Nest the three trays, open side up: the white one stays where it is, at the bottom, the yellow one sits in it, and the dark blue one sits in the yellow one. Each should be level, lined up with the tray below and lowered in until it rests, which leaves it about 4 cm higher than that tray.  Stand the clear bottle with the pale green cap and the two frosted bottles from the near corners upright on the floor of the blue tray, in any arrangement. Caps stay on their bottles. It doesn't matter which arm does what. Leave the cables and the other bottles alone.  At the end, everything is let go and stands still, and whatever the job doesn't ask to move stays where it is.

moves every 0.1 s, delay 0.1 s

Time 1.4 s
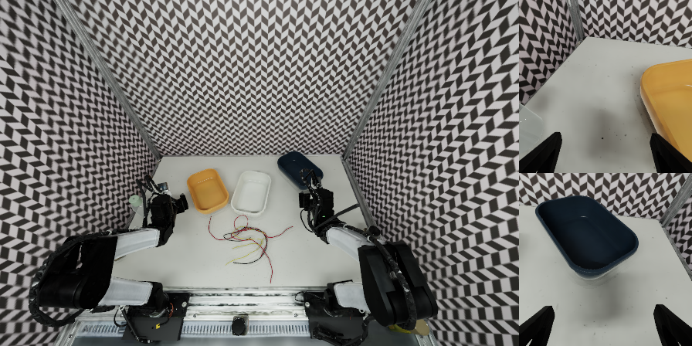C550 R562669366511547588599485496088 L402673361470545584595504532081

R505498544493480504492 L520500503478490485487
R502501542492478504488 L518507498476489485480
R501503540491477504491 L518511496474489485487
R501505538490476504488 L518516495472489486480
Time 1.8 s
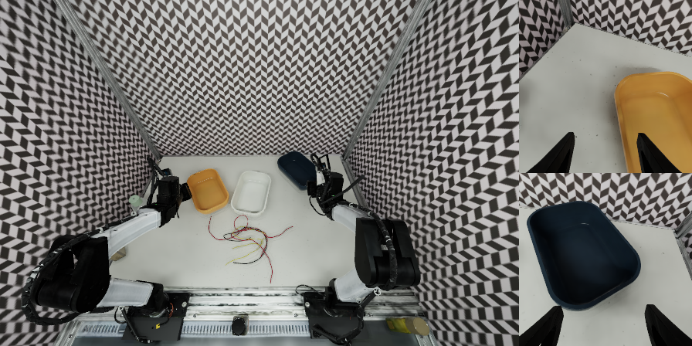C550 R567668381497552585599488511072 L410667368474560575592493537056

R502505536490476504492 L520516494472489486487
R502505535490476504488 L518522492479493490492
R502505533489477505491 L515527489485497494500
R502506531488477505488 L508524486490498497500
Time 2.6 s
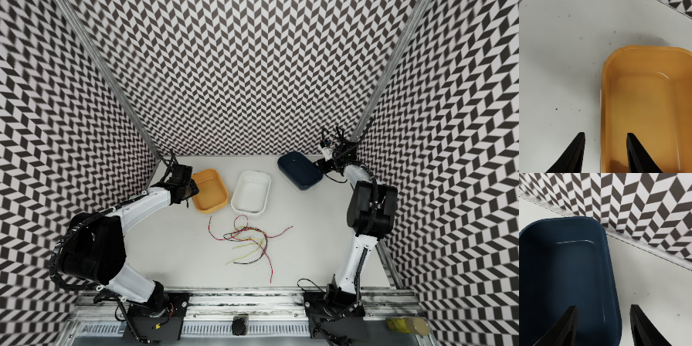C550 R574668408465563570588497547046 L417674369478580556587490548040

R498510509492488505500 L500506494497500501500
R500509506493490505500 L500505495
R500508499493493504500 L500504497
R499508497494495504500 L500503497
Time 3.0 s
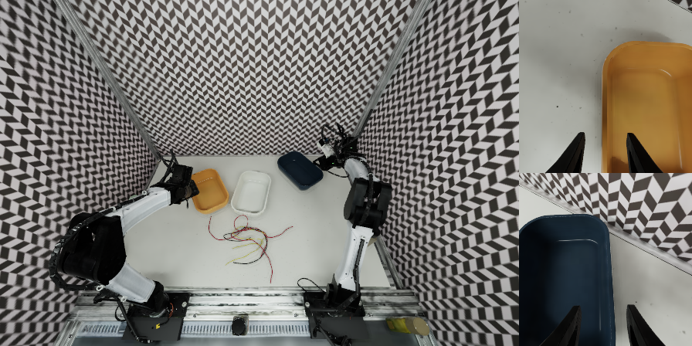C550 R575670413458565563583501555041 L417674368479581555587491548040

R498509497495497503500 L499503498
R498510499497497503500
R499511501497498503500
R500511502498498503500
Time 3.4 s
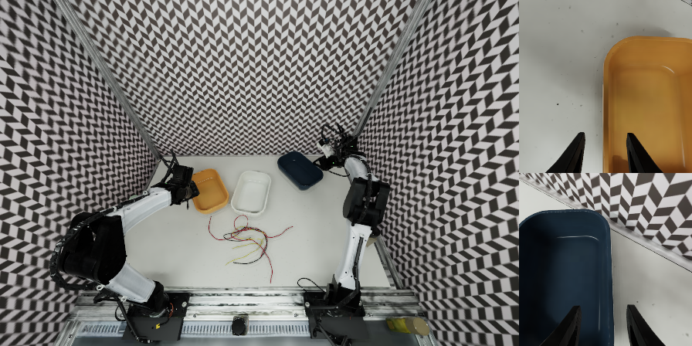C550 R575672413456567560582503557041 L417675367478582554588492548040

R500508502498499503500
R499505501499499503500
R499502500499499503500
R499500500499499503500
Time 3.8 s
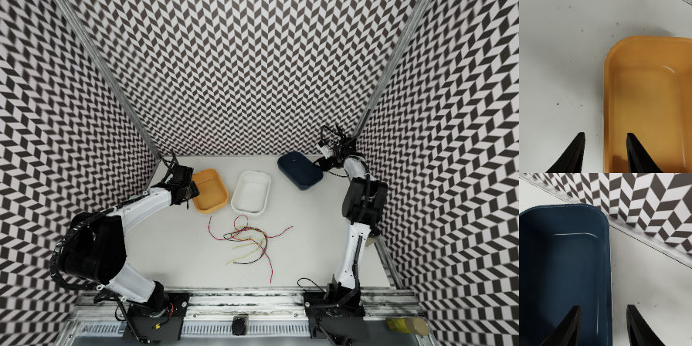C550 R575675414456568559582504557041 L417675367478582553588492548040

R499500500499499503500
R499501500499499503500
R499502499499499503500
R499503498499499503500
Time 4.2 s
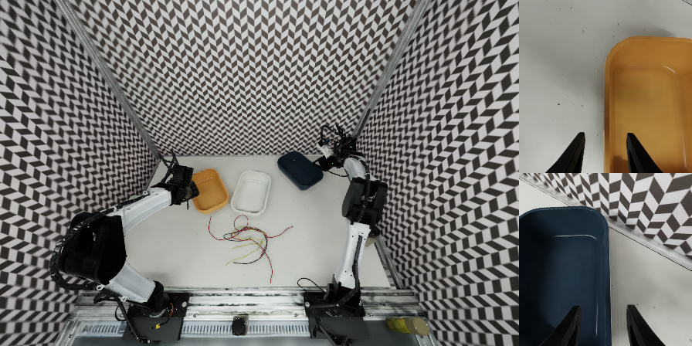C550 R575674415455567559582504557041 L417675367478582553587492548040

R500502498
hold
hold
hold
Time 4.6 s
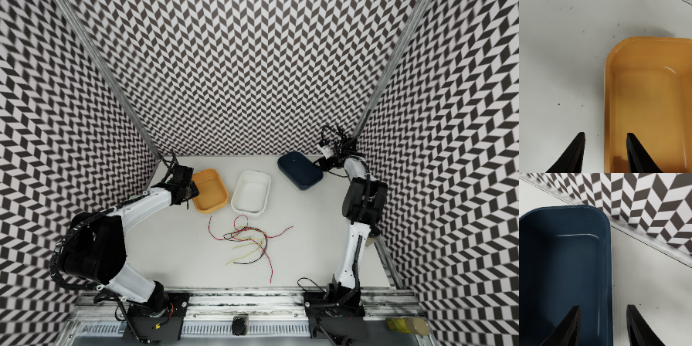C550 R575675414454566558581506558041 L417675367478582553587492548040

hold
hold
L500508503500501499500
L499516505
L499527507499502499500
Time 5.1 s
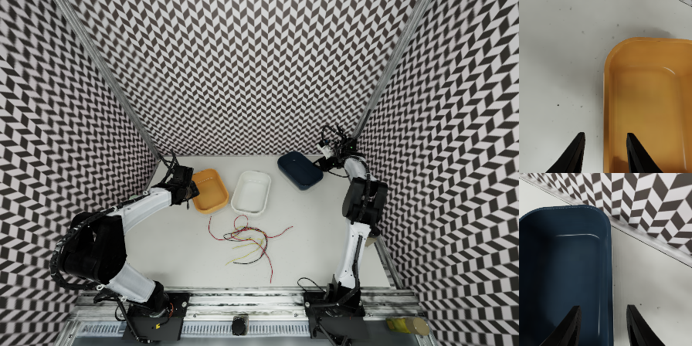C550 R575675414453566558581506558041 L417676367478581554587492548040

L498532509
L500526509
L499518508
L500507508502502498500
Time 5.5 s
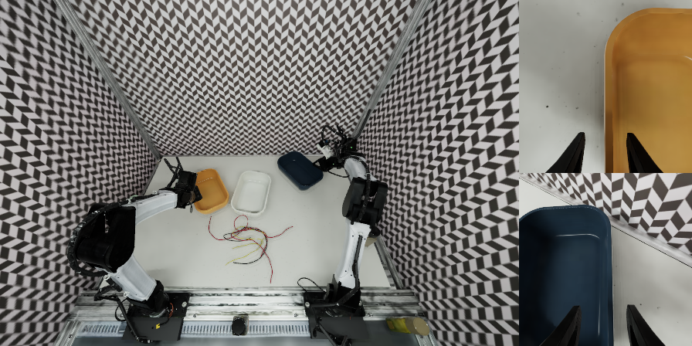C550 R575675414453566558581506558041 L417687368477583551588495547040

L500500507502502498500
L500499505501502498476
L500499504501502498476
L500499503500501498487
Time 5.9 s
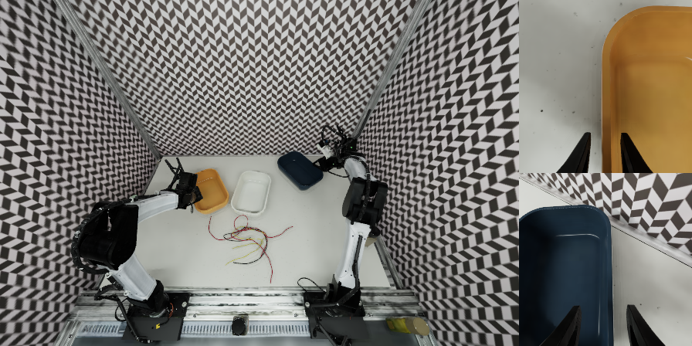C550 R575675414453566558581506558041 L417688369477582553588494547023

L500499502
hold
hold
L501499501500501499483
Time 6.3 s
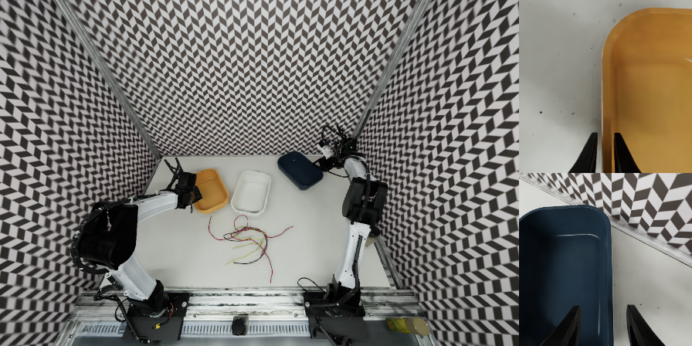C550 R575675414453566558581506558041 L417688369479582553588493546016

L501499502500501500483
L500499501
hold
hold
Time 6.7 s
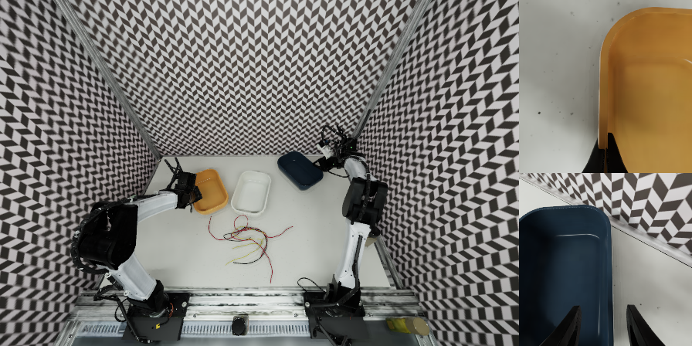C550 R575675414453566558581506558041 L417688370480582553589492546002

hold
L497486501
L495474501
L493456502
L494440503503501499498
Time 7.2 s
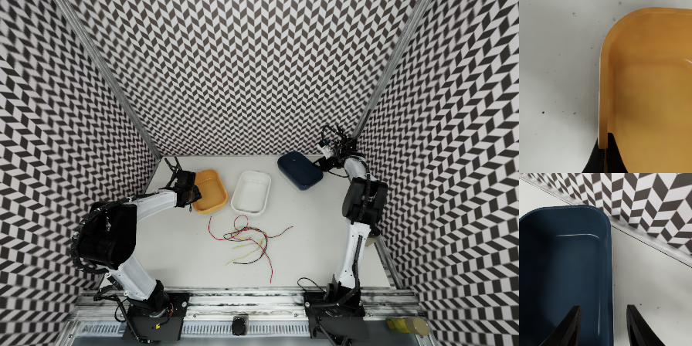C550 R575675414453566558581506558041 L416687369479584551589495546002

L502427504505505499498
L511424504505509499498
L524435502503513499498
L534447500501516499498
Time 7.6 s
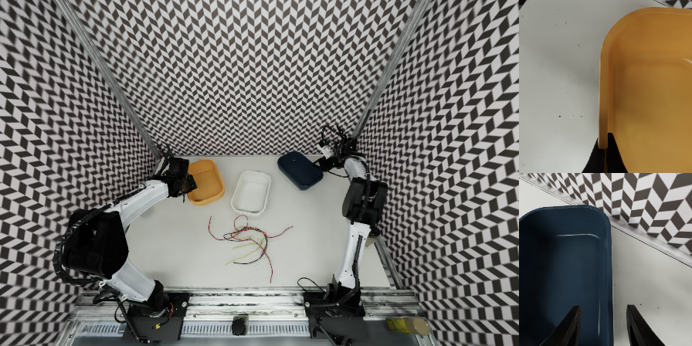C550 R575675414453566558581506558041 L416668373481582554590493542002

L543463498500518499498
L547472498500519499498
L546480500501518499498
L546486503501517499498
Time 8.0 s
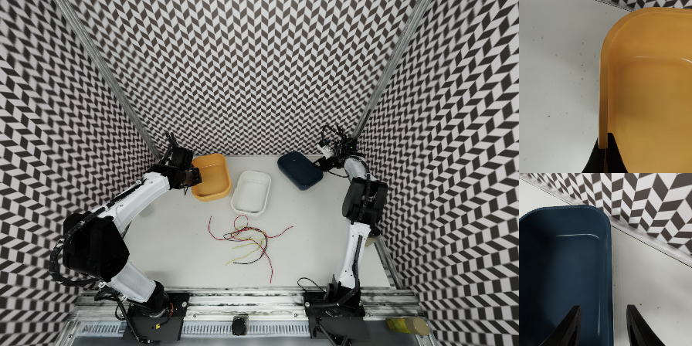C550 R575675414453566558581506558041 L427658373491583555596493526002

L546492506502516499498
L547496507502516499498
L547496507502516499498
L547493508503516498498
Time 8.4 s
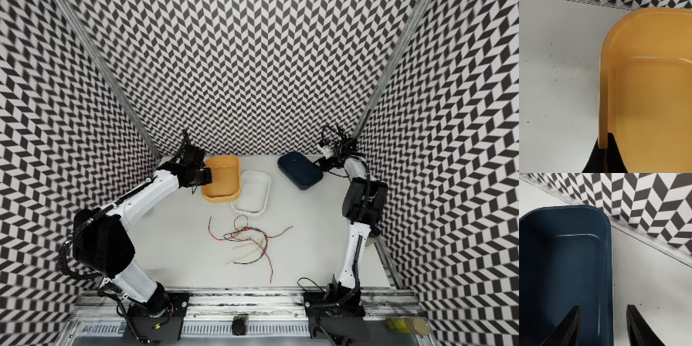C550 R575675414453566558581506558041 L441658374500584555599494510002

L548490509504516498498
L548491509504516498498
L548492509504515498498
L546494508503515497498
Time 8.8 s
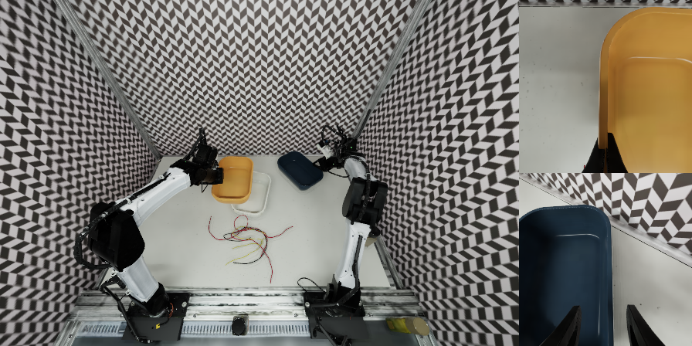C550 R575675414453566558581506558041 L454659376508584554600494494002

L535493506503511497498
L529496504503508497498
L525499504503506497498
L524500505504505497498
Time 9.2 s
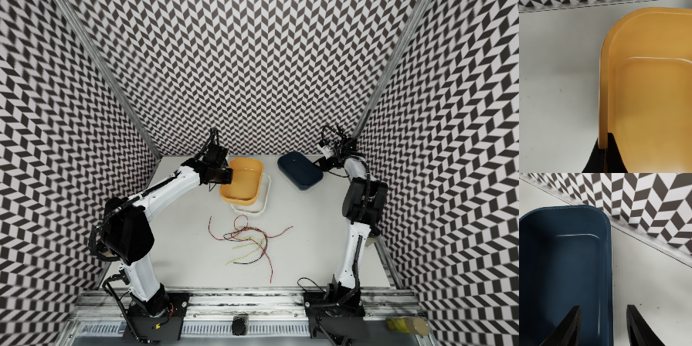C550 R575675414453566558581506558041 L463660377514584552599494484002

L524499506504505497498
L520494507505504496498
L516493508506503496498
L514492508506502496498
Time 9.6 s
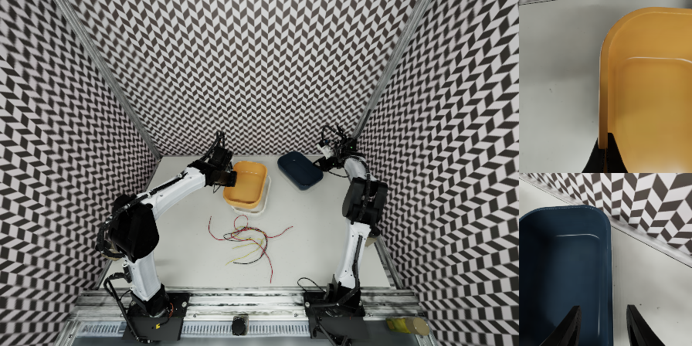C550 R575675414453566558581506558041 L467664377514585550598495481002

L513495507506502496498
L513499506505502496498
L513502505505502497498
L512504503504502497498
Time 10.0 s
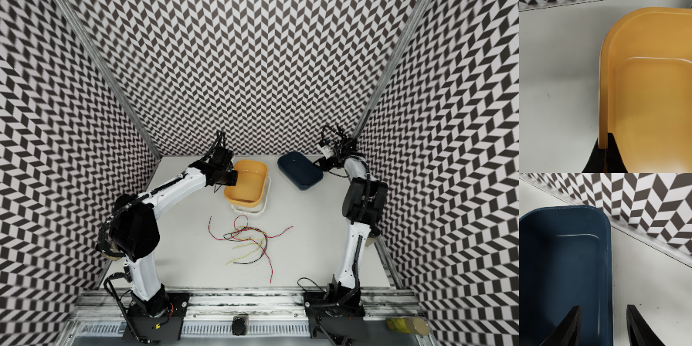C550 R575675414453566558581506558041 L468664378516584552598494480002

L510504501503502497498
L509502501502501497498
L508499501503501497498
L508498501503501497498
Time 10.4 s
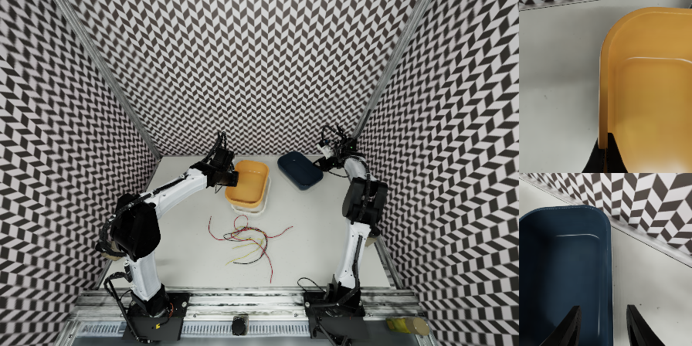C550 R575675414453566558581506558041 L468666379516583553598494479002

L508498501503501497498
L508498501503501498498
L507497500502501498498
L506496500
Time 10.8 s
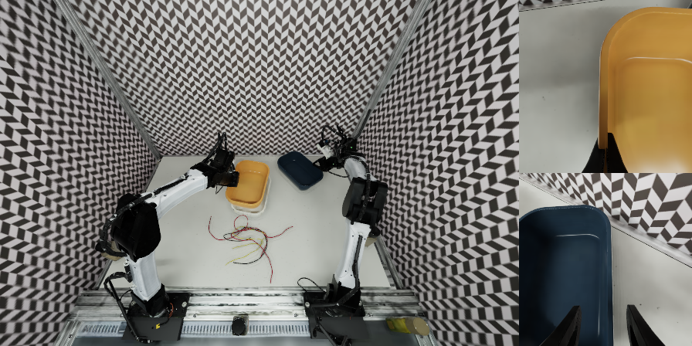C550 R575675414453566558581506558041 L469666379517583553597494479002

L503497501
L500498500
L499498500
L499498499
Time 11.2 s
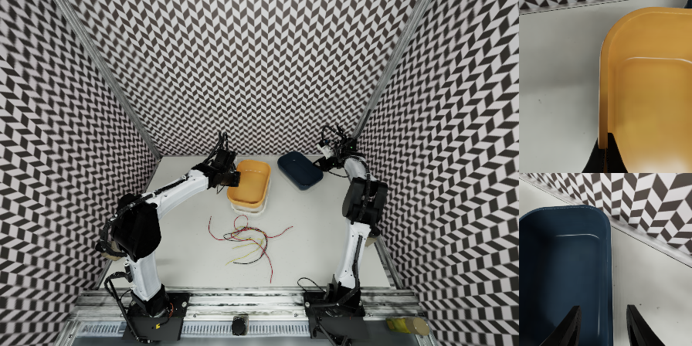C550 R575675414453566558581506558041 L471666379518582554597493478002

L499497500
L499497500
L500497500
L499497500
L499497500
L499497500
L499497500
R500505500 L501504500499499499498
R500511501 L503511500
R500519501 L503520500499498499498
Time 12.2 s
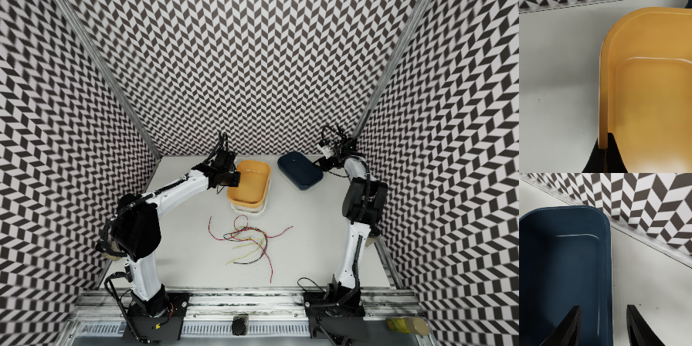C550 R575675414453566559581506558041 L471666379519582554597492478002

R500529500498501500500 L504530500
R499535499496501500500 L504534500
R499537498496501501500 L504532501
R499531498497500501500 L504526503
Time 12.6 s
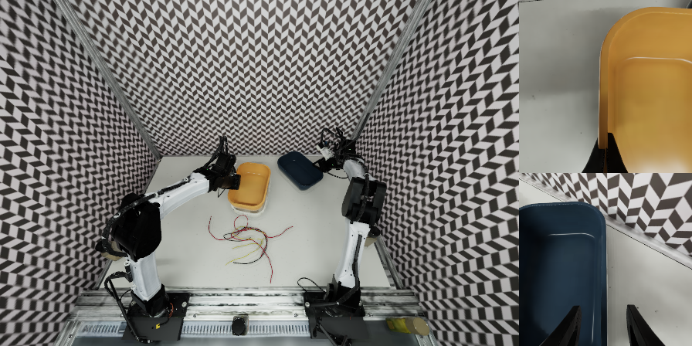C550 R576679416454566560582504557041 L471671378519582554598491480002

R499525497 L504522503
R498518497 L504517503
R498514496 L503515502
R498513496497500501476 L503515500
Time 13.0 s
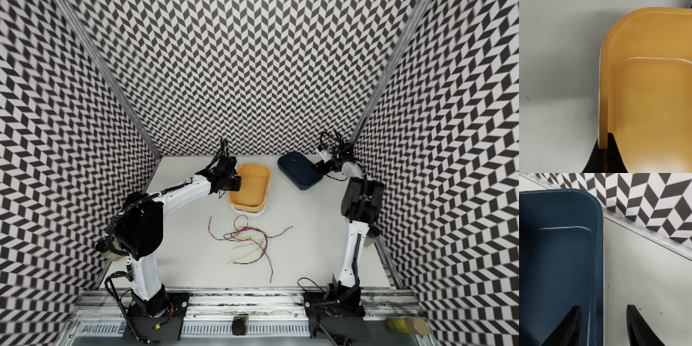C550 R576683416455566560582504557041 L471673379519582555598491480002

R498513495497500501476 L502516500
R498513495497500501487 L502516499
R499512495497500501500 L502516499498500502498
R499511495497500501500 L502515498497501502498
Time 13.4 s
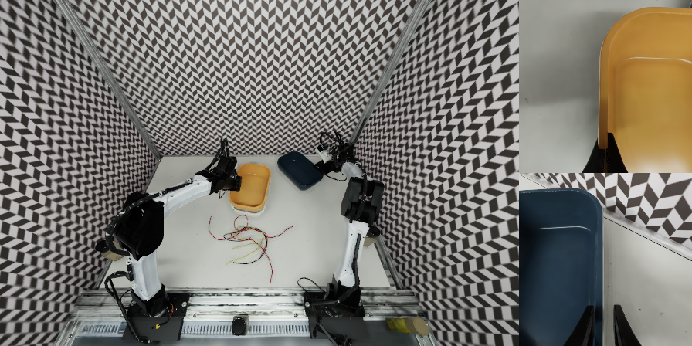C550 R576684416455566560582504557017 L472674379519581555597491480002

R498509496 L501509499
R499505497498500500483 L499502500500500501530
R499503498499500500483 L499498501500500500530
R500503498 L499498500500500500521
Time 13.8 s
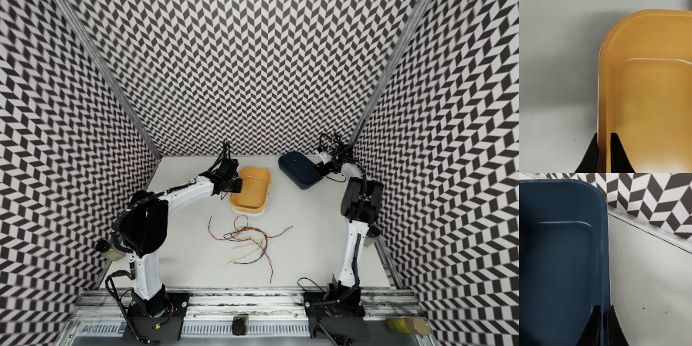C550 R576685416454566559582506557004 L472678379519583553597491480020

R501504498 L498499499
R501504497 L498499499
R501504498 L498499499
R501491497 L498486499
R500477497 L498473499
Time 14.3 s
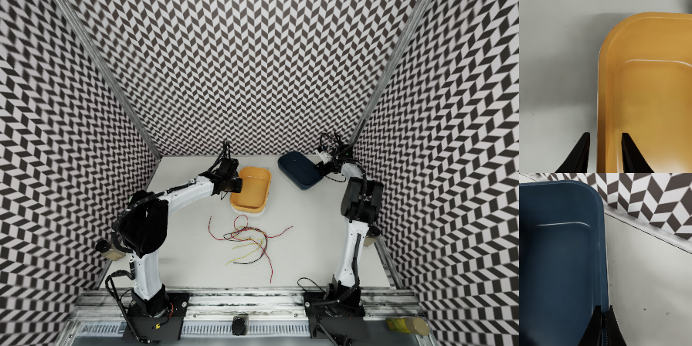C550 R575685416454566559582507557003 L472678379519583553597491480031

R496459493499502499499 L499453499
R491441490499504499499 L499435501
R480426484501510500499 L490433496502499499500
R481430488504509500499 L488450493
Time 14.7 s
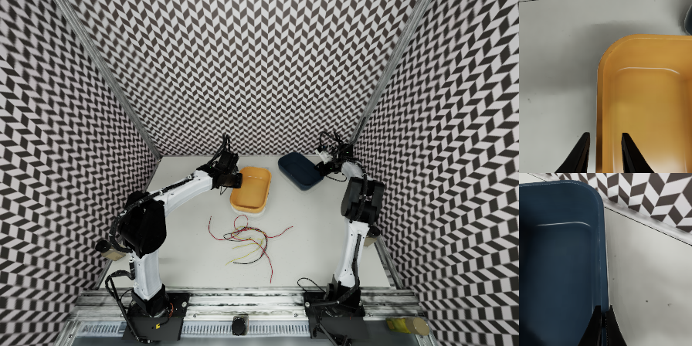C550 R575684413456570557584509554003 L473668380519583553597491480031

R475422487507513501499 L480458488501498500500
R477423493509515501499 L474475489501497501505
R479427490508518501499 L467481490502496501505
R481427495510517501499 L465485491503496500500
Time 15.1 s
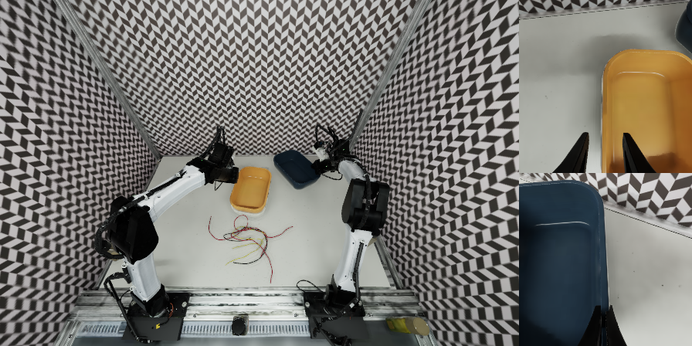C550 R567672405464573558589509544003 L469657378518582554598491481034

R481426495511518501499 L465490490504497500500
R481428493511518501499 L467491493505497500500
R482431493511517502499 L471491494506498500500
R479433490511517502499 L470488496508497499507
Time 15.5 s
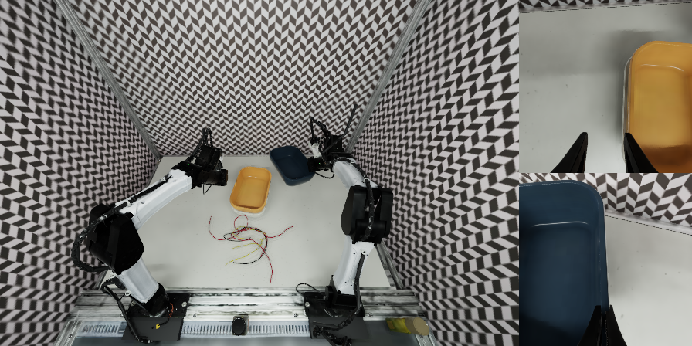C550 R559662400474574562595508531003 L458657374515582555599492486035

R477436487511517502499 L468488496508497499507
R482444488510515502499 L473488497508497499500
R480447486510515502499 L470487497508497499500
R479450483510515503499 L467489496508496500500
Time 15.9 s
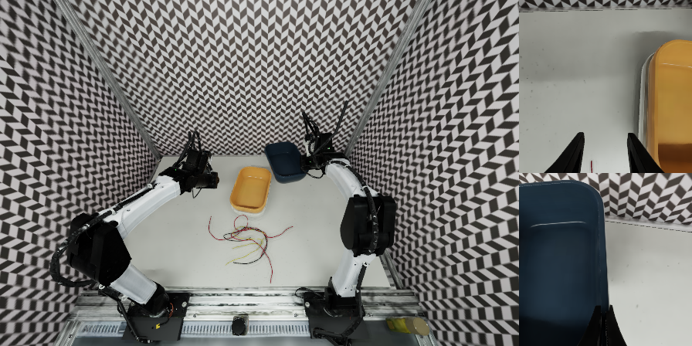C550 R551653395483573566598506519003 L448657371512580558599492490041

R485456487509513503499 L473490497507497500500
R481456485510512503499 L470489497508496500507
R478457484510513503499 L469489496508496500507
R474462478510515503499 L461491492508495501507
